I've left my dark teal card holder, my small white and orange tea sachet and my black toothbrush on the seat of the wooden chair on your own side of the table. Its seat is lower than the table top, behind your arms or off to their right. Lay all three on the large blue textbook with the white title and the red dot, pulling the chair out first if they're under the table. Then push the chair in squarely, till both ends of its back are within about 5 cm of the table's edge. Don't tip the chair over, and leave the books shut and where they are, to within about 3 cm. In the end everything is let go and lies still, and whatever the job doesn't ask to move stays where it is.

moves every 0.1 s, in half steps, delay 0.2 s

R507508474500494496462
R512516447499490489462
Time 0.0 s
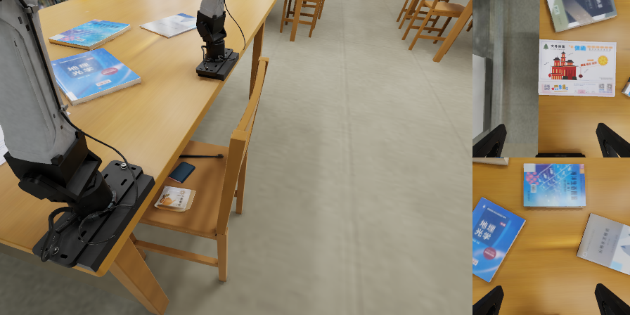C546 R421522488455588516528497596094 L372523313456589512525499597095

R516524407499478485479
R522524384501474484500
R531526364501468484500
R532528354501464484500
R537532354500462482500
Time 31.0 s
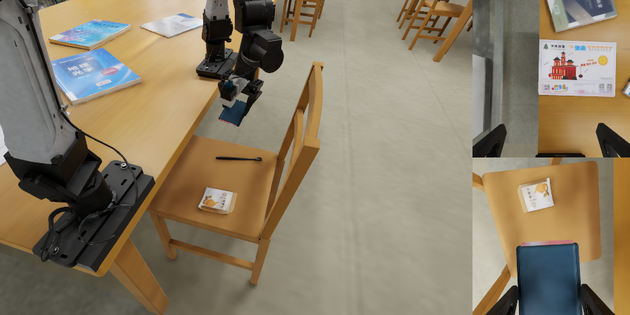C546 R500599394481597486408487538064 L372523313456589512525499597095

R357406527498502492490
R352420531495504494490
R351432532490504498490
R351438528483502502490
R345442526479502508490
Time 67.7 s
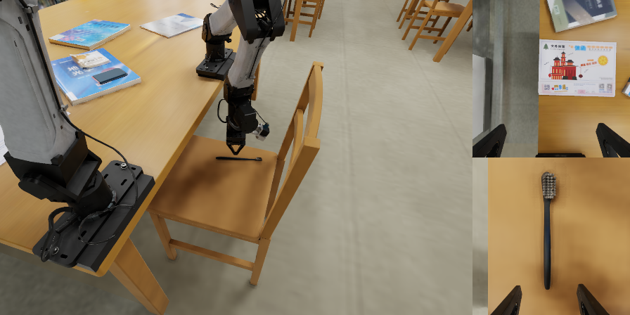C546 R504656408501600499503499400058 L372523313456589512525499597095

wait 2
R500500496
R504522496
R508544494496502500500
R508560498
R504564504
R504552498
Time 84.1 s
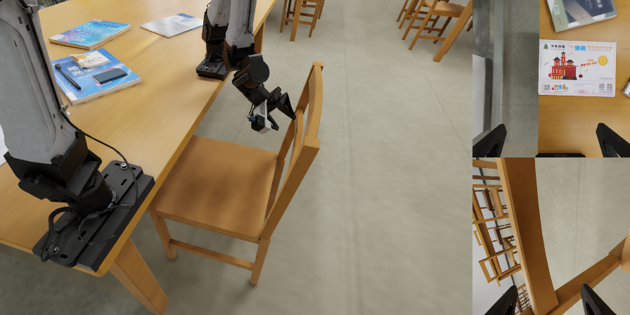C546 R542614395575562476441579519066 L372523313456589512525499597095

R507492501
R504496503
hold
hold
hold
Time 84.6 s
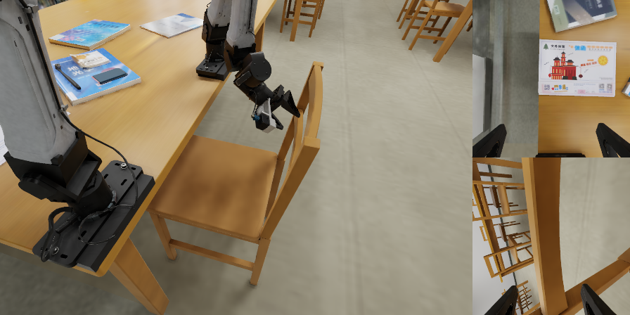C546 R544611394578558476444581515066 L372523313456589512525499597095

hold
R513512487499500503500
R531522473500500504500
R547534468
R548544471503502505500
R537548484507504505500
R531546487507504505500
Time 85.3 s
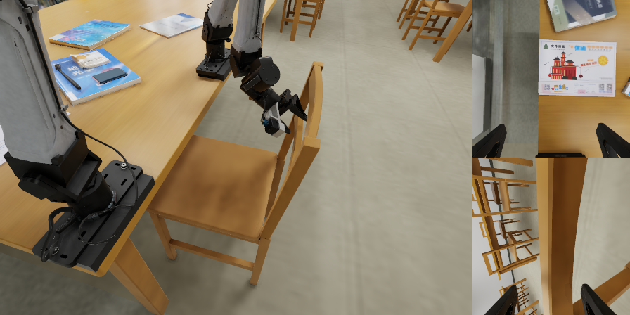C546 R550613390579557478443582511066 L372523313456589512525499597095

R516530487504506504500
R506518490504508503500
R496510493504508503494
R494510492504508503494
R493510495504508503488
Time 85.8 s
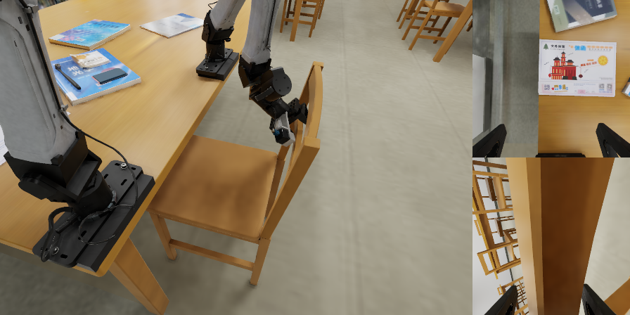C546 R556619389578559480442581511065 L372523313456589512525499597095

R493512495504508503488
R496510496502506504488
R496508497501504502488
R498502496501502502488
R499500498500500500488
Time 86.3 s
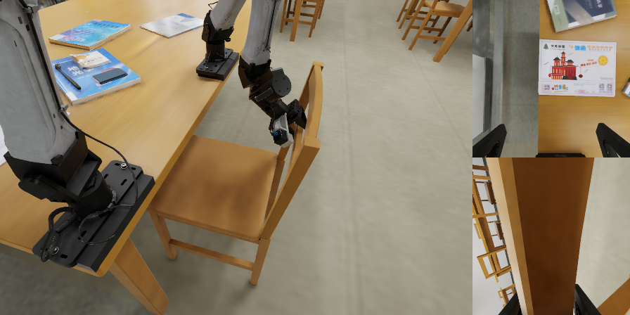C546 R555620389577560479442580513045 L372523313456589512525499597095

R500500500500500500488
R500500500500500500488
R500500500500500500494
R500500500502500499494
R496508504505502502494
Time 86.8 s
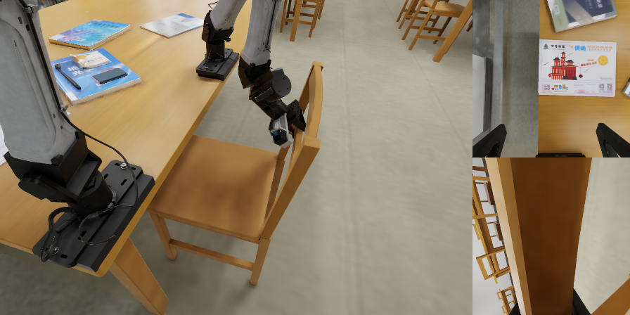C546 R555620389577560478441580513035 L372523313456589512525499597095

R491514509507502505504
R491514509507502505500
R491514509507502505500
R491514509507502505500
R491514509507502505500
R491514509506502504500
R491514509506502504500
R494512510506502504500
R494512510506500504500
R493510508504500503500
R493506504502500504500
R496506504
R496506506
R496506506
R496506504
R496506504
R494506505
R494506505
R494506505
R496506504
R496506504
R496506506
R496506506
R496506504
R494506505
R494506505
R496506504
R469522500504508512500
R444538495505516520500
R439540495506518521500
R415554491507524528500
R394566484508530534500
R385564475508532534500
R374564471509536536500
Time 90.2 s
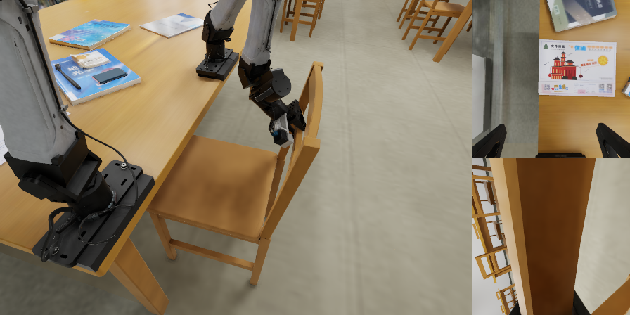C546 R555620389577560478441580512034 L372523313456589512525499597095

R369562469509536536500
R368564472510538538500
R364562474512538537500
R364556469509538536500
R369550474511536535500
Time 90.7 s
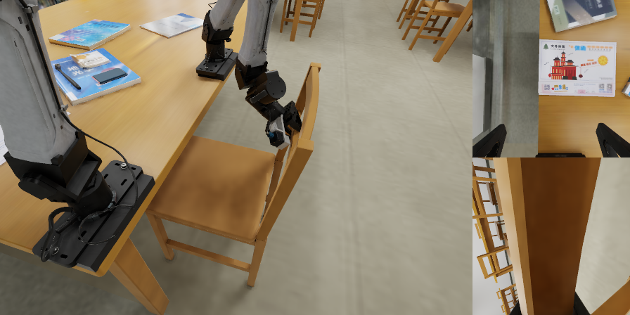C546 R552620386578559477442581511034 L372523313456589512525499597095

R371548479511532535500
R372546481511532535500
R370542482510530533500
R369544483507530532500
R372550486508530534500
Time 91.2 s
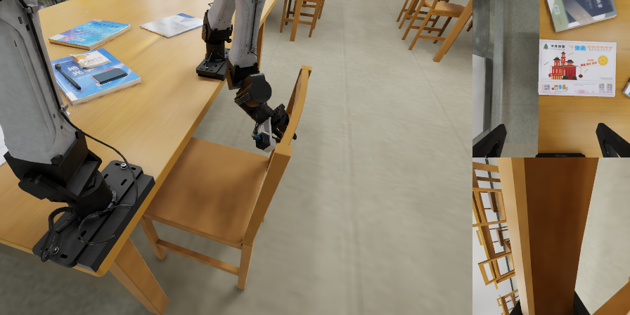C546 R543620382576559473442580513034 L372523313456589512525499597095

R377552492509528536500
R383558498510528538500
R386562503513526540500
R382558505512526543500
R376554506513526545500
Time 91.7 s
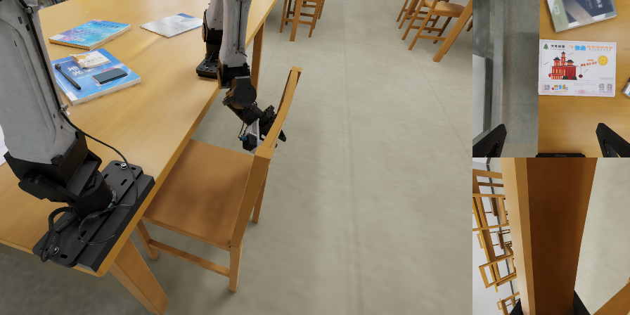C546 R536620379575559471442581514034 L372523313456589512525499597095

R371552506512526547500
R369550505511526548500
R371552506509524549500
R373552505509522549500
R372552503507520550500
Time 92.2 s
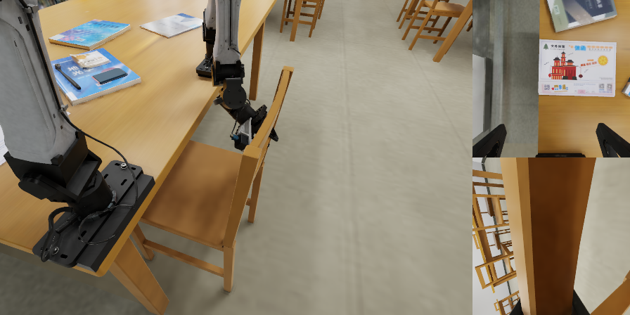C546 R530620379573562471440579515034 L372523313456589512525499597095

R371548506508520552500
R386548510508518547500
R403546508506518544500
R427542510506514535500
R442532509505512529500
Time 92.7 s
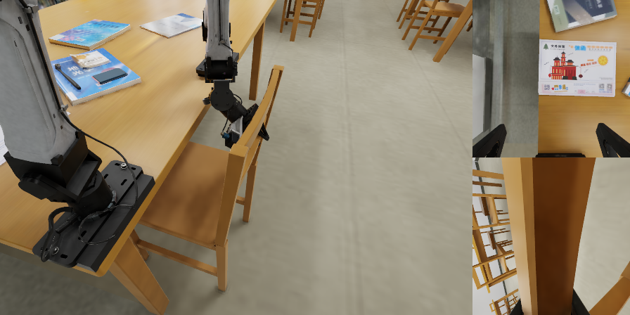C546 R523620380571564472437576515034 L372523313456589512525499597095

R450526512506510526500
R450524512506510526500
R457520512506508521500
R462520512505506520500
R467522514506504517500
R470522515507504514500
R475518517506502513500
R479514517505500511500
R479514517505502511500
R479514517505502511500
R479514517505502511500
R479514517505502511500
R500500500500500500500
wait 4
R496502502
hold
hold
R510484493491492496529
R523466484481486489529
R512456487479486490519
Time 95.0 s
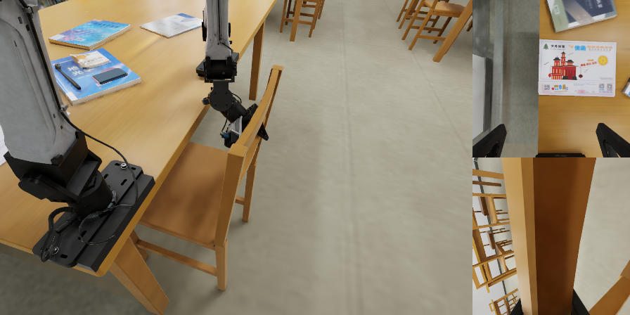C546 R523620381571565473436576515039 L372523313456589512525499597095

R499446489477486489500
R484436495479488490500
R471426496480490492500
R468422498483492497500
R466424504486494503500
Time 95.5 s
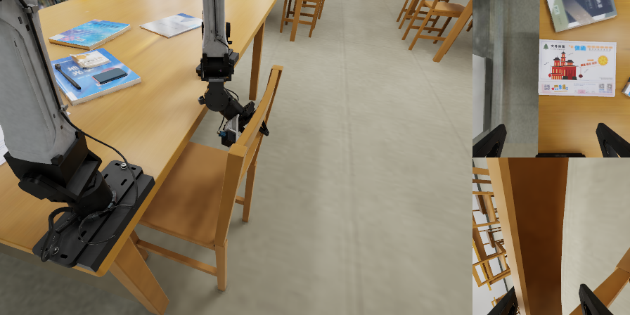C546 R520619383571566475437575517062 L372523313456589512525499597095

R465428511492494511500
R462432514495496521500
R456432520499500534500
R449432519502504544500
R441424521504506554500
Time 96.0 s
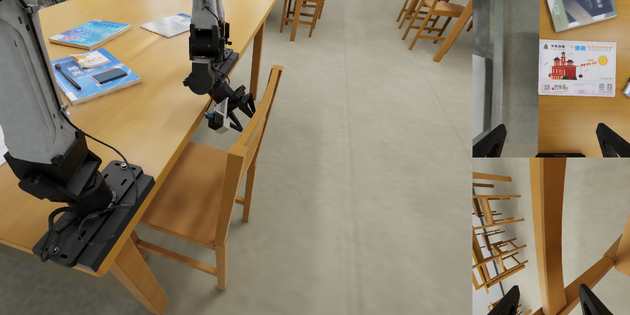C546 R512608386566571475432570520062 L372523313456589512525499597095

R437418522508508561500
R446400518507508564500
R457386517506508562500
R483364502497506557500
R504348489490504552500
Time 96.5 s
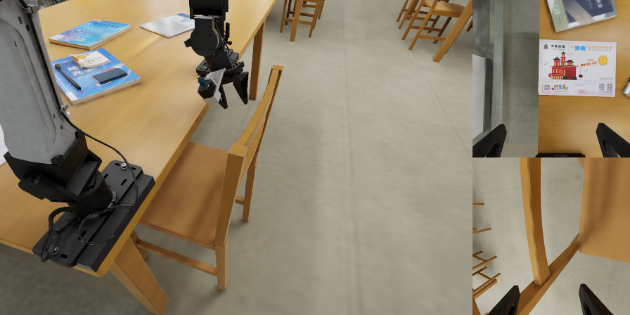C546 R501593390536590477413542527062 L372523313456589512525499597095

R547356472487494554500
R578368459486486556500
R606414449490480561500
R619452443494480563500
R615494443492484564500
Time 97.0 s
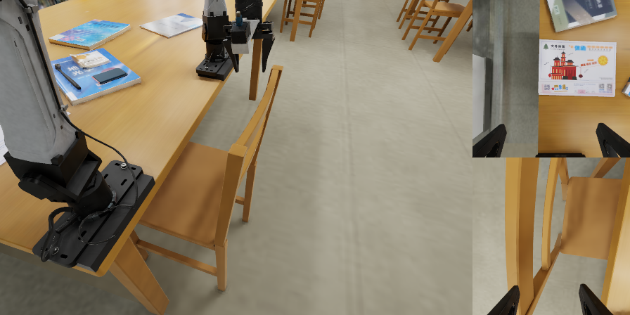C546 R512566385506596474402510516062 L372523313456589512525499597095

R611512445487486564500
R589534451483492560500
R575548454481496556500
R547570465482504554500
R533584472483506551500
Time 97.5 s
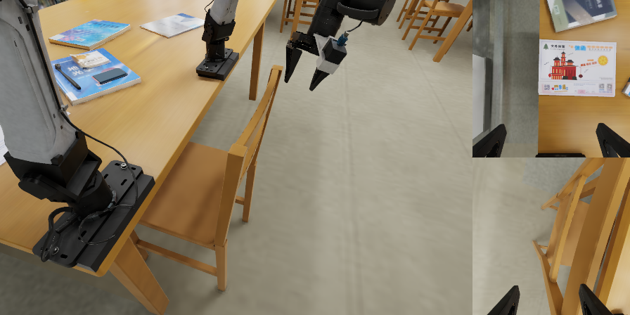C546 R538571375470591473405469500062 L372523313456589512525499597095

R509590482483510546500
R496590488484510544500
R481578494482512540500
R475570495482512536500
R462554501483512533500
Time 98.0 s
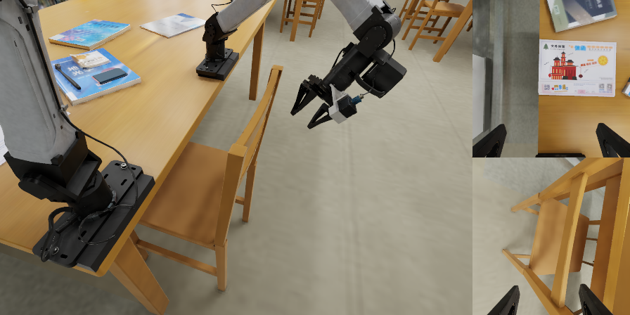C546 R543594373439574472422438504062 L372523313456589512525499597095

R455544504486510530500
R451530509487508524500
R448522512490506521500
R449516514494506519500
R453516512494504514500
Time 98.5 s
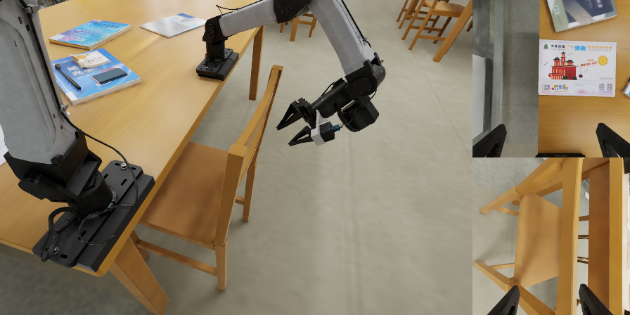C546 R535608376423558474437423512062 L372523313456589512525499597095

R458514510495502512500
R462510510497502508500
R482504500
R496498493493500499500
R504494489492498497500
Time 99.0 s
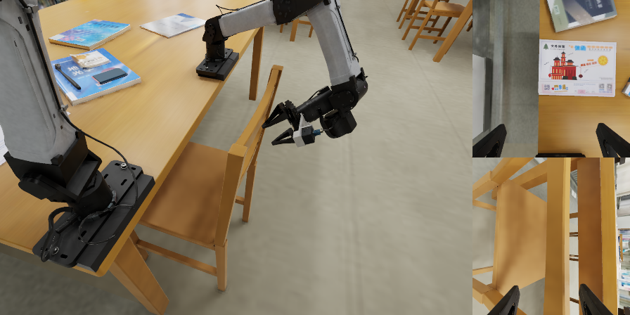C546 R525611380416550477447416512062 L372523313456589512525499597095

R504494491495498498500
R504494491
R503494492
R503494492
R504494494
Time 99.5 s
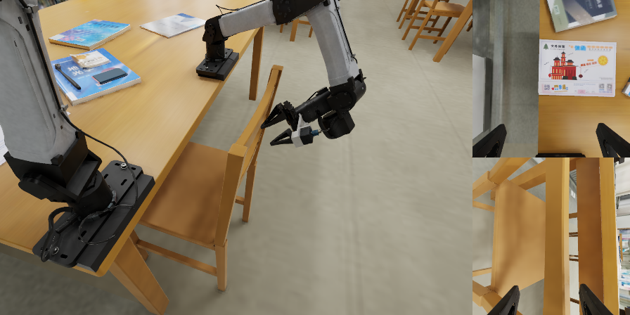C546 R525611380416549476447416513062 L372523313456589512525499597095

R503494496
R503496496
R503496496
R502496499
R502496499
R502496499
R502496499
R502496499
R502496499
R502496499
R502496499
R502496499
R502496499
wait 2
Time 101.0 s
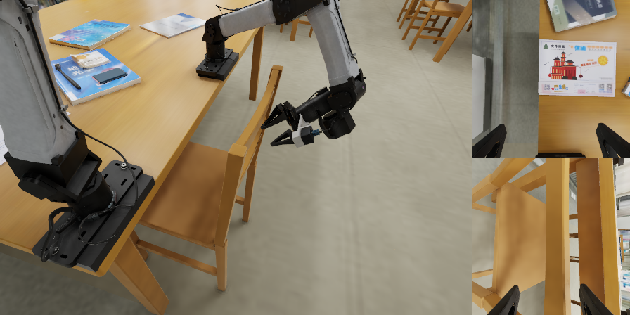C546 R525611379417549475447417514062 L372523313456589512525499597095

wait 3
R480502496501498511500
R462506492502496521500
R448514490504496525500
R437526495508496530500
R435536504512498528500
R438540511515498526500
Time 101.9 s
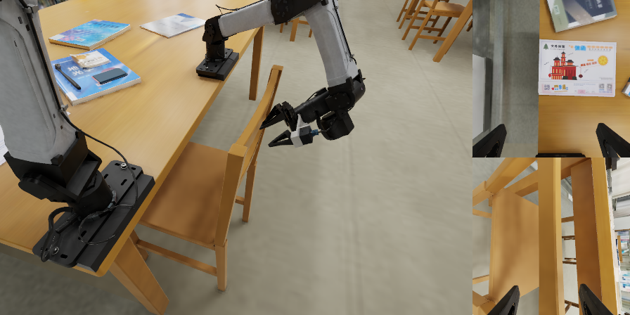C546 R522610377415546474449415516062 L372523313456589512525499597095

R455534513513498521500
R474528511510496515500
R485526510508496512491
R487526513510496511491
R487526513510496511481
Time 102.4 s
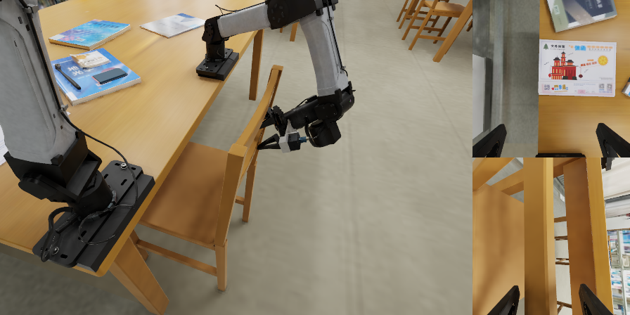C546 R515611376412540476456412515061 L372523313456589512525499597095

R487526513510496511481
R488524513509498509481
R490514512508498507481
R496502506504498504481
R498500505504500503481
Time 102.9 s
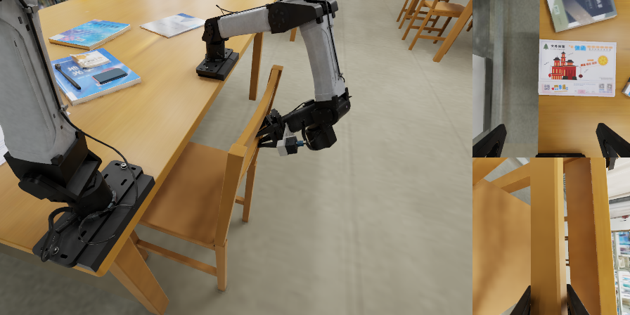C546 R514614377411538475459410512032 L372523313456589512525499597095

R497500504504500503491
R497500504504500503491
R493496508507500505491
R487490513511502508490
R487490513511502508490
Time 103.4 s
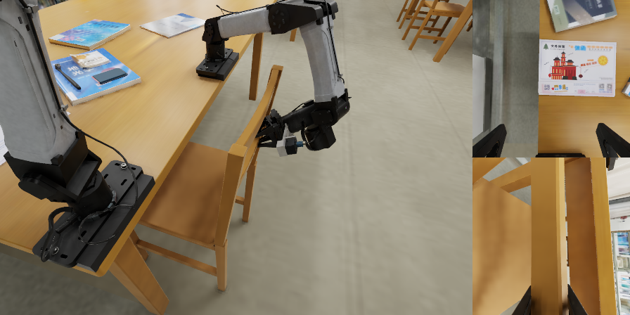C546 R514615377411537475459410512030 L372523313456589512525499597095

R488490513511502508490
R488490513511502508490
R488490513511502508490
R488490513511502508490
R488490513511502508490
R488490513511502508490
R488490513511502508490
R488490513511502508490
R488490513511502508490
R488490513511502508490
R467502523514508511490
R446516536520516513490
R429524546524522513490
R415530554527526513490
R407530555527526513490
R399528557526526512490
R382530563529532513490
R385526562527528509490
R386526554526532507490
R389524555525530505490
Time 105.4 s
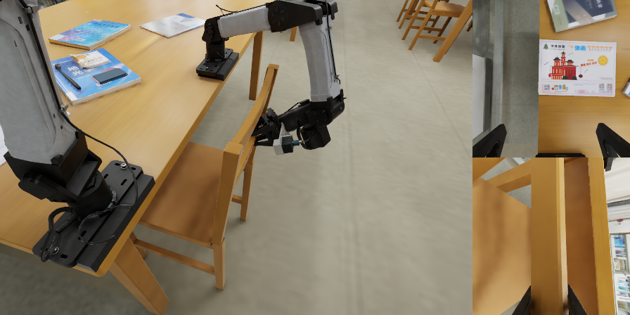C546 R511614378410535474462408511030 L372523313456589512525499597095

R500500500500500500490
R500500500500500500490
R503500496
hold
hold
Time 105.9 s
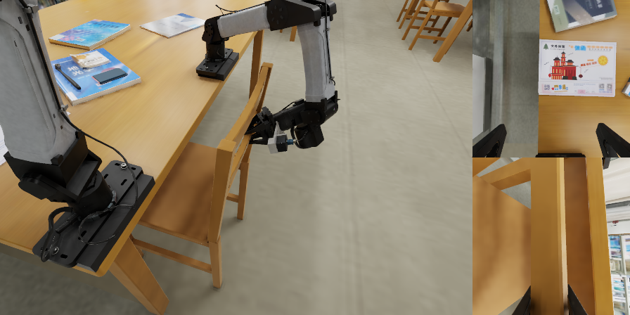C546 R507614380409532473464407510030 L372523313456589512525499597095

hold
R481514516504512500490
R463528529508522498490
R452536538508526498490
R443540542511530499490
R437542545510532497490
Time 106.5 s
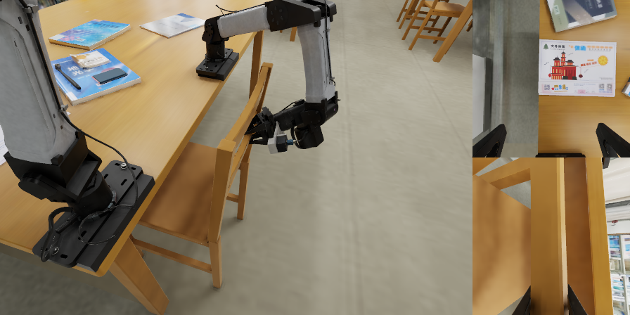C546 R507614380409532474464407510030 L372523313456589512525499597095

R429544551512534496490
R422544554513536498490
R415544558513536498490
R413544559512538496490
R416544560511538495490
R407544564512540492490
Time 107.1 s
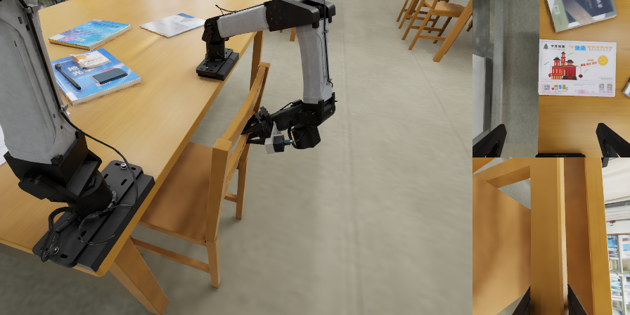C546 R505614380408530474466406509030 L372523313456589512525499597095

R410542561511538490490
R414540556511538490490
R411538555510538488490
R399538557510544488490
R406538554508538485490
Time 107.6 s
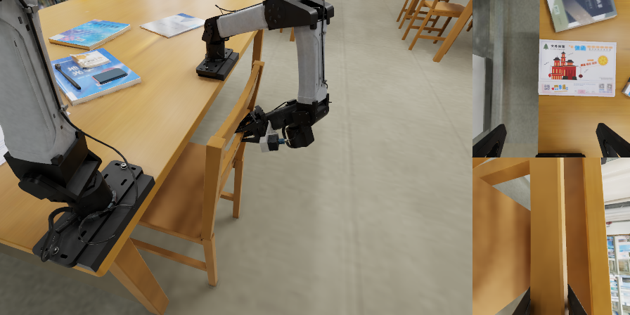C546 R502614382408528473469405508030 L372523313456589512525499597095

R500500500500500500490
R500500500500500500490
R506500499
R504502503
R504502503
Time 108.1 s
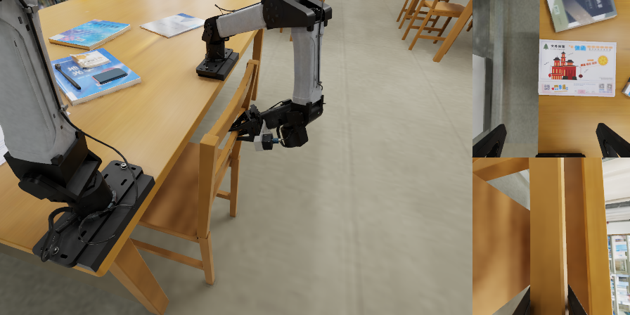C546 R498614384407526474471405507030 L372523313456589512525499597095

R504502503
R504502503
R486512516501510497490
R468526529503520496490
R460534536503524496490
R453542539502528495490
R448544544502530495490
R441546547504532494490
R436546550504534494490
R430546553504534494490
R427544554504536494490
R419548556503538492490
R420546555503536492490
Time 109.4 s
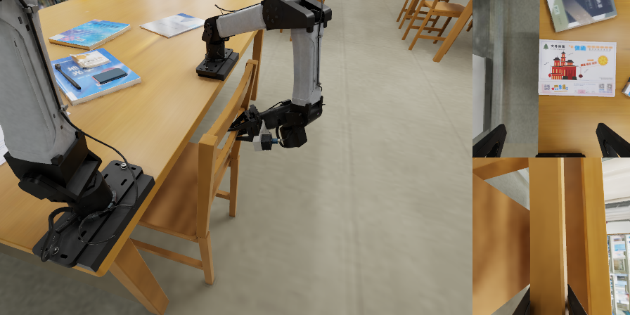C546 R497614384407526474472404507030 L372523313456589512525499597095

R421546553503536492490
R428540549502536490490
R421542553501540488490
R427542550500536487490
R415546554502540486490
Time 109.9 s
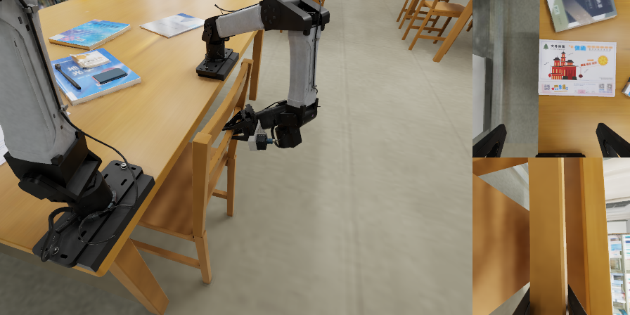C546 R494614385406523475474404506030 L372523313456589512525499597095

R421546548499536485490
R430544544499536485490
R444548539498534483490
R453550539497532481490
R445554543497534481490
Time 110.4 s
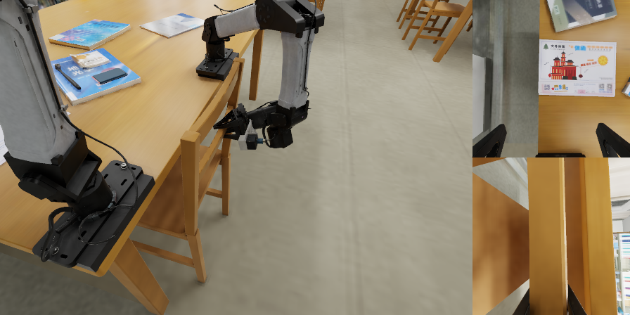C546 R488614386405521477477403505030 L372523313456589512525499597095

R448554539496532479490
R447552538496532479490
R449556537496532479490
R452556538496532479490
R453558537496530478490
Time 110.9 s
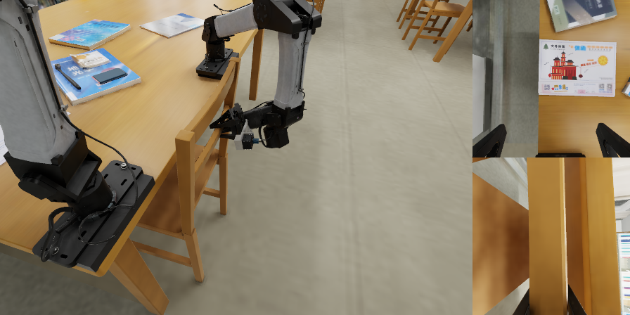C546 R485614387405521477477403505029 L372523313456589512525499597095

R442564540496534478490
R447562538496530478490
R450564534496530478490
R439570539496534478490
R444568535495530476490
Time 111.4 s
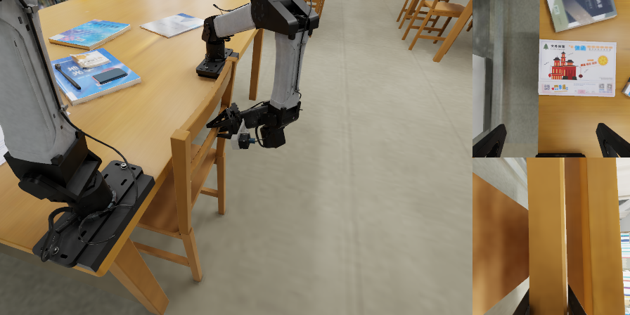C546 R483614387405520477478403505029 L372523313456589512525499597095

R447564533495530476490
R440564537495532476490
R445562532494530474490
R435564535494532474490
R441564529493528472490
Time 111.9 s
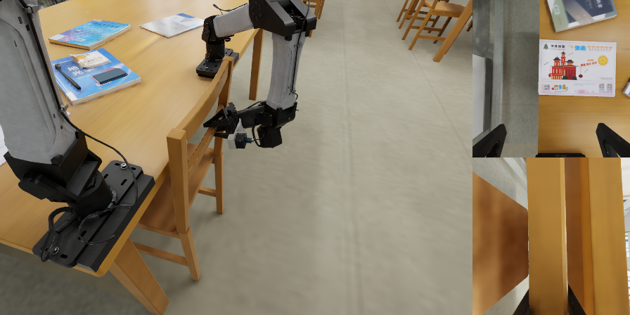C546 R481614388405519477479402504029 L372523313456589512525499597095

R431566532493532472490
R437564527492528470490
R500500500500500500490
R500500500500500500490
R489502505
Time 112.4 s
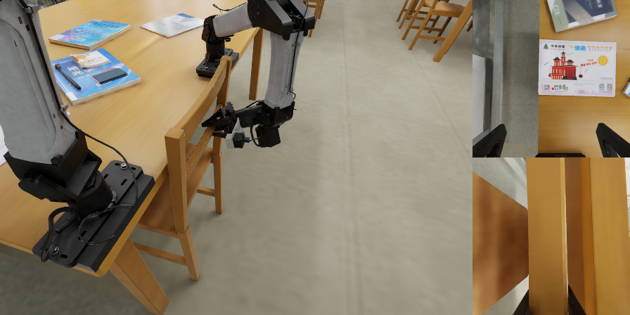C546 R479614388405520477479402504029 L372523313456589512525499597095

R492502502
R494502501
R504512487482500491515
R515522472465500484515
R523520475467500483512
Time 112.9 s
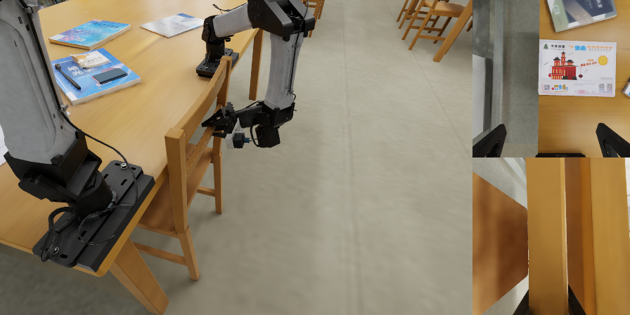C546 R479614388404519478480402504030 L372523313456589512525499597095

R535522471461500479500
R549518478463500480500
R561514483464500482500
R576512487466500481500
R581508493469500482500
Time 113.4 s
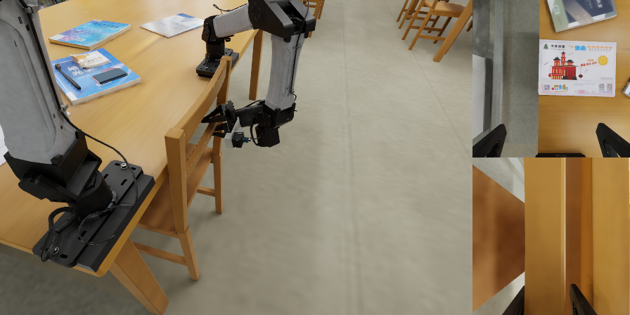C546 R480613390404519481481402502043 L372523313456589512525499597095

R593508494470500479500
R601510492470498479500
R599516488469498478533
R594518487471498477533
R572520488471500479518
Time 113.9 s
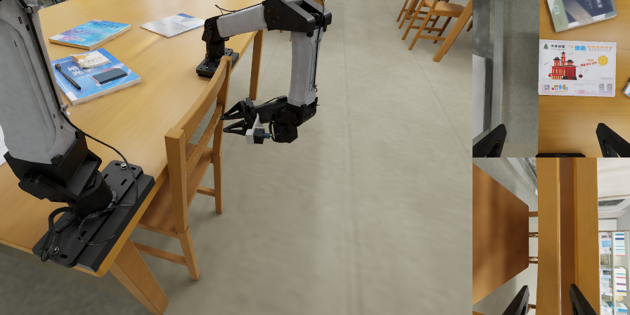C546 R495611391404519478480402503050 L372523313456589512525499597095

R560522486471498479500
R542524486471498479500
R530528485471498479500
R527528482472498476500
R526530480472498476500
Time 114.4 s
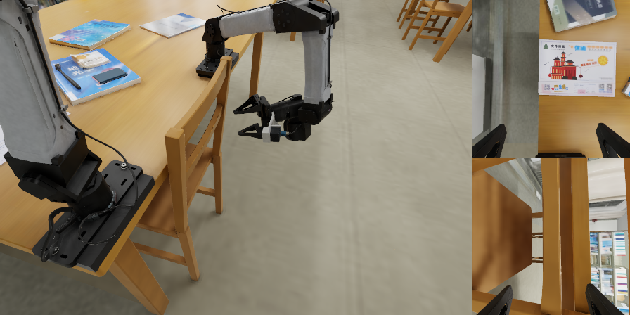C546 R504610392404519478480402504075 L372523313456589512525499597095

R525530479471498477500
R527530478471496477500
R525530479473496478500
R521530480476496479500
R518526482479496481500
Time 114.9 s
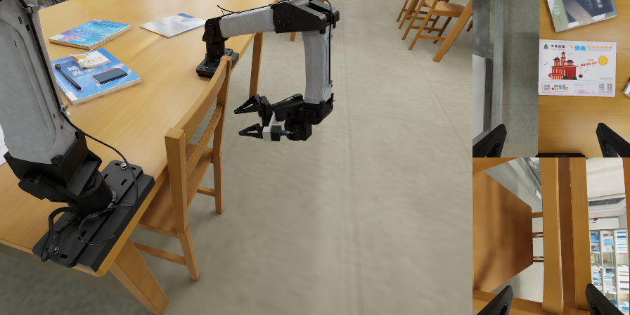C546 R505610392404520478478403507075 L372523313456589512525499597095

R514520484484496486500
R512514487489498487500
R509508491494498492500
R505502493
R503498496
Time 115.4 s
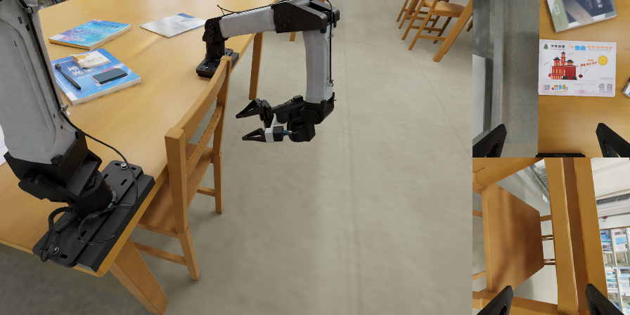C546 R506614390406525475471405514075 L372523313456589512525499597095

R501496497
R502494499
R502494499
R500494500
R500494500
R500494500
R498496501
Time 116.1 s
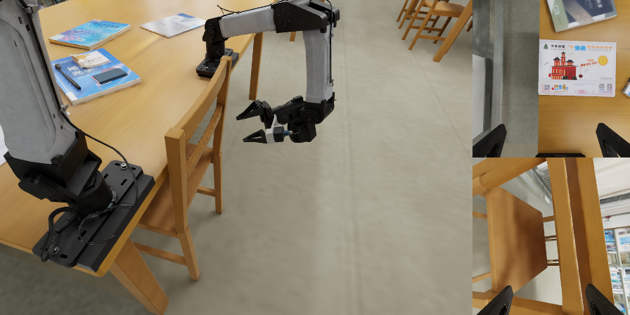C546 R507614390407526474469406516075 L372523313456589512525499597095

hold
hold
hold
hold
hold
